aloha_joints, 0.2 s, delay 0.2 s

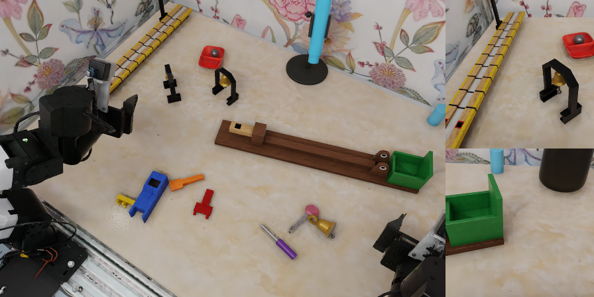R joints -1 90 16 57 1 -3, 378 -319 91, 96 -5 -29, -3 -100 6, 93. L joints -15 47 16 9 -33 -3, 295 320 156, 89 33 -30, 29 -94 -16, 78. Camera -7 -140 714, 46 30 -83, 54 -84 -1
[-0.260, 0.818, 0.287, 0.153, -0.574, -0.056, 0.83, -0.019, 1.569, 0.285, 0.993, 0.020, -0.053, 1.00]

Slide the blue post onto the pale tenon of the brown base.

[-0.509, 0.786, 0.556, -0.654, -0.659, -0.427, 0.74, -0.019, 1.569, 0.285, 0.993, 0.020, -0.053, 1.00]
